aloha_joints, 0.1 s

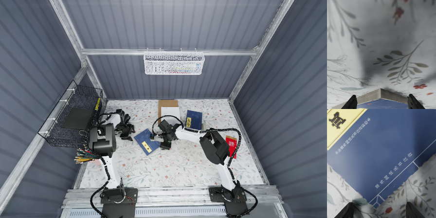R joints 45 125 88 -36 -12 -35, 306 60 14, 4 35 -94, 99 -13 -1, 61. L joints 5 121 83 -57 21 -76, 369 280 23, -4 -36 -93, 99 -13 1, 62. Camera -98 55 913, 63 -1 -78, -1 -100 0
[0.093, 2.104, 1.441, -0.994, 0.372, -1.332, 0.67, 0.794, 2.189, 1.544, -0.633, -0.207, -0.617, 0.65]

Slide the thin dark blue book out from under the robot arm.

[0.087, 2.136, 1.434, -0.961, 0.364, -1.332, 0.66, 0.803, 2.191, 1.543, -0.618, -0.206, -0.617, 0.66]
